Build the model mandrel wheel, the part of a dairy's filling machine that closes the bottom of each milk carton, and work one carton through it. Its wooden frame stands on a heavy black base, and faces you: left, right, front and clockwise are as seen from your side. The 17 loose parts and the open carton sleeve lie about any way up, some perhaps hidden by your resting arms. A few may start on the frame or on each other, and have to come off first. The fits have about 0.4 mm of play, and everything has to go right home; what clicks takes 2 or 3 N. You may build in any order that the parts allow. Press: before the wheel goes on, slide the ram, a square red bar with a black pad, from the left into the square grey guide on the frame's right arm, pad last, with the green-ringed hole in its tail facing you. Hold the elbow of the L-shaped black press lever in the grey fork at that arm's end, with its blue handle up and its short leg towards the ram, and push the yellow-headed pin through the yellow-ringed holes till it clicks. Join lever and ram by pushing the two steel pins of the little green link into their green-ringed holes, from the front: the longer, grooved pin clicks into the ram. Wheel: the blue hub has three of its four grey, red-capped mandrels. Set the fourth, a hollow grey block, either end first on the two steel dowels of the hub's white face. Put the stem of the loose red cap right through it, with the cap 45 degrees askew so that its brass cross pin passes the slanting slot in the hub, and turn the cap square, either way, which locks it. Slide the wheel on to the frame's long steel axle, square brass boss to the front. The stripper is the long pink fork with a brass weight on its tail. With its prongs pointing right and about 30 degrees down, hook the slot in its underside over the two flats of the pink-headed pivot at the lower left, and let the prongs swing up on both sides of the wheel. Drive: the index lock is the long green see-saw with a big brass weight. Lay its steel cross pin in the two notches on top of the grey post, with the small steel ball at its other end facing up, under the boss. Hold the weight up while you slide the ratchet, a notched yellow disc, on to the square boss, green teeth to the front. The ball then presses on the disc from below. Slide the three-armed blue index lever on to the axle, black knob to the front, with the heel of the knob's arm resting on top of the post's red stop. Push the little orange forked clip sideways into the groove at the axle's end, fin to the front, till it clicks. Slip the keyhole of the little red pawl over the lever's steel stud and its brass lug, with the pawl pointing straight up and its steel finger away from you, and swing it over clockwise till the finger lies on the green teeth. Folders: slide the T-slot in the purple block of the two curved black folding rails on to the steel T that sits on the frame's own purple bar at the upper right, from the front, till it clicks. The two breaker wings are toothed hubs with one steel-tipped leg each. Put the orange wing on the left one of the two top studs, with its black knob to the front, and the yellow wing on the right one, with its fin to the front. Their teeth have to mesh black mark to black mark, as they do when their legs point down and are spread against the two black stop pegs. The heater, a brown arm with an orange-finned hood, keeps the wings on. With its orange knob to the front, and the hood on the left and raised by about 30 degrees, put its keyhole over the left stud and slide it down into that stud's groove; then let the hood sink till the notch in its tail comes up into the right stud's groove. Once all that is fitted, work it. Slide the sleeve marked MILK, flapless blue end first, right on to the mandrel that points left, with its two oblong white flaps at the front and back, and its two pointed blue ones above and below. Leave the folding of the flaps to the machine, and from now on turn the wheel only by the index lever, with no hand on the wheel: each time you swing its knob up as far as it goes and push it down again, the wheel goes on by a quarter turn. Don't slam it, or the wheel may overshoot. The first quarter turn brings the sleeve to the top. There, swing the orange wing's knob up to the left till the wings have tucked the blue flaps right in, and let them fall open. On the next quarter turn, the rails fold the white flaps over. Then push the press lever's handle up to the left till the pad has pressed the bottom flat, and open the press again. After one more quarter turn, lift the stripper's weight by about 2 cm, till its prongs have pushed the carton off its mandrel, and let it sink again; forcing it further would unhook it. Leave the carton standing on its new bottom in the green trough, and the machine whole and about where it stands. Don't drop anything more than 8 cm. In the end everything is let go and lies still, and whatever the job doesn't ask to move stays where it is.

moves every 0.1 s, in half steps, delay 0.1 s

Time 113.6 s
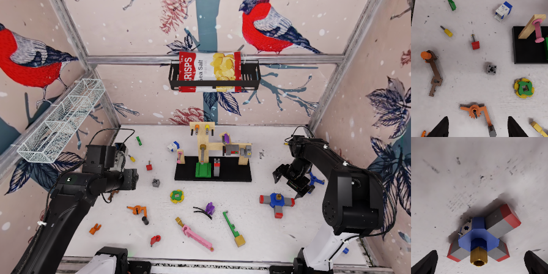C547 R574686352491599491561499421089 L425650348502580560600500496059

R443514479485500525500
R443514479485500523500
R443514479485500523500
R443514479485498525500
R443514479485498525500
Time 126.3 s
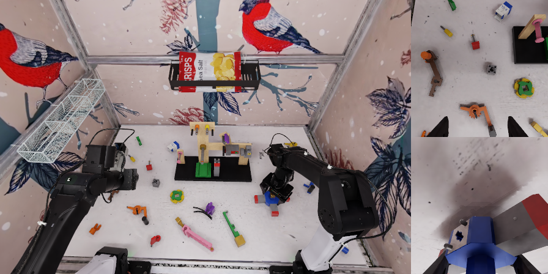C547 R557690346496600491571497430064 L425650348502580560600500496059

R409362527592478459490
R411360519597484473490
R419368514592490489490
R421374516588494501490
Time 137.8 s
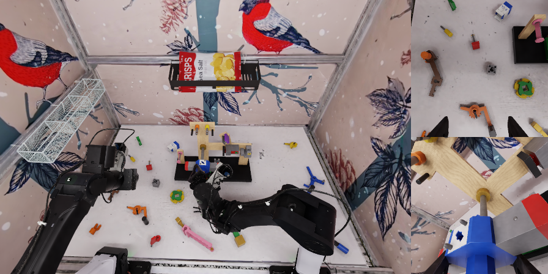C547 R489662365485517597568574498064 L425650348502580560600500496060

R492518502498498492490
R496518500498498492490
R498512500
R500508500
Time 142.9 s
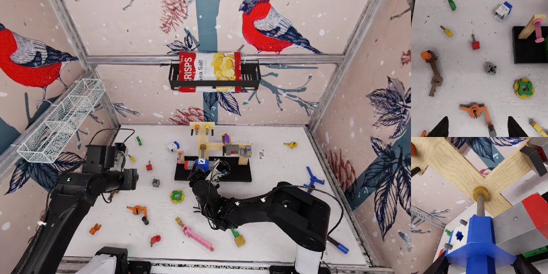C547 R488664368485519597571571497064 L425650348502580560600500496060

hold
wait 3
R502498504
R504496506502502502490
R509496510502504502490
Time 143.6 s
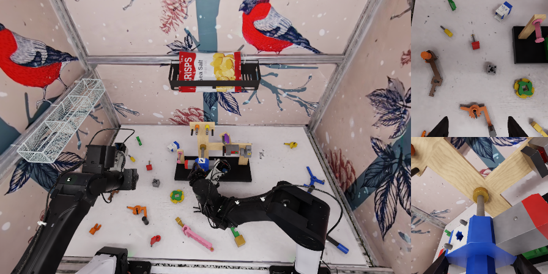C547 R488664369485519597571571497064 L425650348502580560600500496060

R511494511502506502490
R511494511502506502490
R511494515502506502490
R511494517502506502490
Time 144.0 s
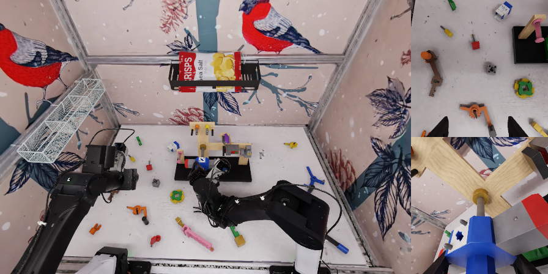C547 R488664370485518597570571497064 L425650348502580560600500496060

R511494517502506502490
R511494519502506502490
R511494519
R511492519
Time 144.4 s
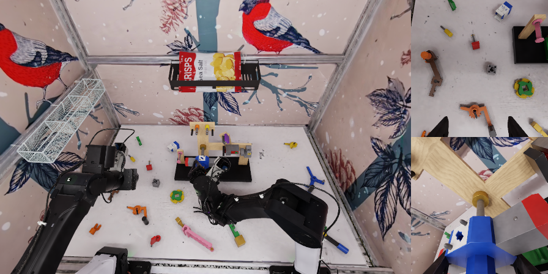C547 R488664372485518597570571497064 L425650348502580560600500496060

R511494519
R511494519
R511494519
R511492519
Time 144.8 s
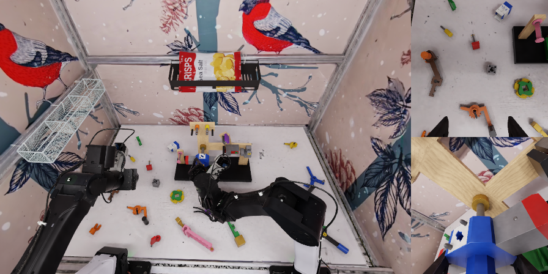C547 R488664375485518597570571497064 L425650348502580560600500496060

R513492521
R513494517
R513494515502506500490
R513494515502506500490
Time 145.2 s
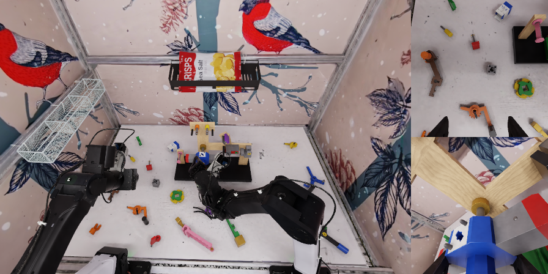C547 R488664377485519597570571497064 L425650348502580560600500496060

R513492511502506500490
R513492509502506502490
R512492507502506502490
R512492507502506502490
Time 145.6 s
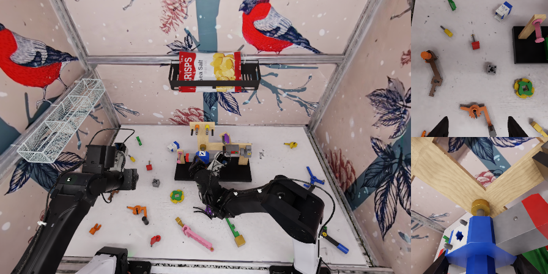C547 R489664378485518597570571497064 L425650348502580560600500496060

R512492505502508502490
R512492505502508502490
R512492505502508502490
R512494505502508502490
R512492505502508502490
R512492505502508502490
R512492505502508502490
R512494505502508502490
R512492505502508502490
R512494505502506500490
R512494503502506500490
R512494503502506500490
R512492503502506502490
R512494503502506502490
R512494503502506502490
R512494503502506502490
R512494503502506502490
R512494503502506502490
R512494503502506502490
R512494503502506502490
R512494503502506502490
R506496502502504500514
R500500500500500500500
R496502498
R483514491494492494511
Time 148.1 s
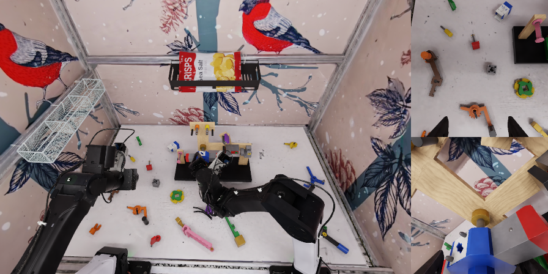C547 R491662380489515598568573496076 L425650348502580560600500496060

R479522487492488492511
R477526485491488490506
R477528485491486490500
R477528485491486490500
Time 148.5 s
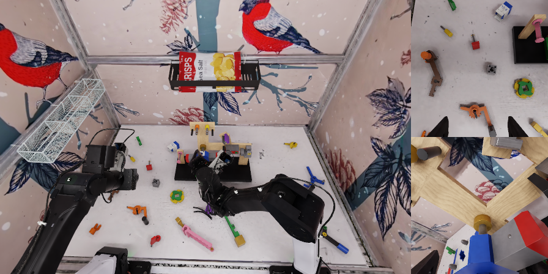C547 R491660380490514599567574496086 L425650348502580560600500496060

R477530485489486491500
R477532485489486489500
R477532485489486489500
R477532485489486489500
R477532485489486489500
R477532485489486489500
R479532485489486489500
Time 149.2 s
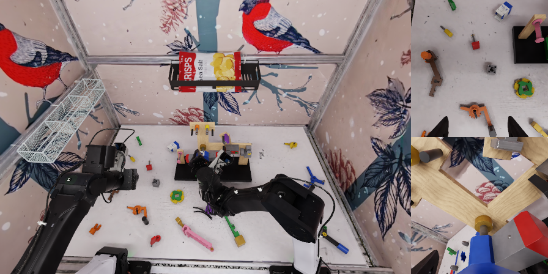C547 R491660380490513599567575497086 L425650348502580560600500496060

R483528489491490490500
R489522491494492492500
R491518490494494494500
R492518492496494494500
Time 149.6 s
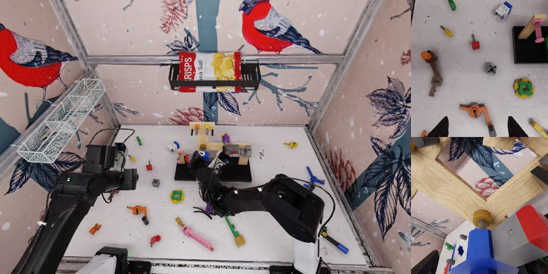C547 R490662380488516598568573497086 L425650348502580560600500496060

R492516492496496494500
R494514492496496496500
R494514492496496496500
R494514492496496496500
R494514492496496496500
R494514492496496496500
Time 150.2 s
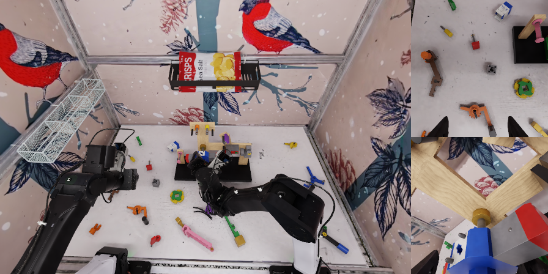C547 R490662380487516598569573497086 L425650348502580560600500496060

R494512492496496496500
R494510494
R498508496
R500504496
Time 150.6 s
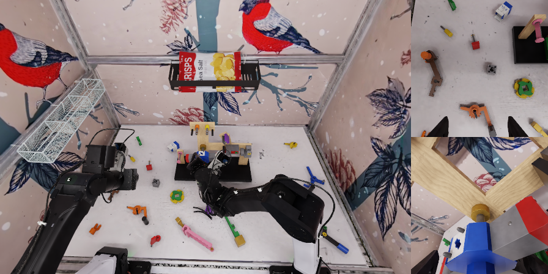C547 R489663379486518597570571496086 L425650348502580560600500496060

R500504498
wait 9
R501500488 L507506520508504500500
R501498480 L514510539514506497500
R504494464 L523542563520512497495
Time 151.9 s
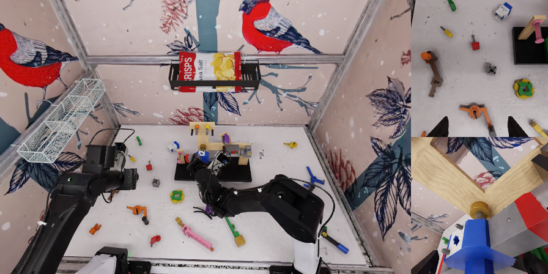C547 R489665378486519597571571497086 L425650349502580560600500496060

R512484453500504500500 L530566579524514499495
R524474453500504496500 L536594576526518499494
R530470458498504492500 L540602572528520499500
R545472474495506486495 L539594558530520496500
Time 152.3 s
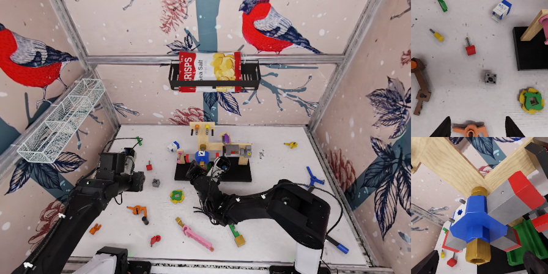C547 R488664370483521596572569498086 L427666356505578563600501492054

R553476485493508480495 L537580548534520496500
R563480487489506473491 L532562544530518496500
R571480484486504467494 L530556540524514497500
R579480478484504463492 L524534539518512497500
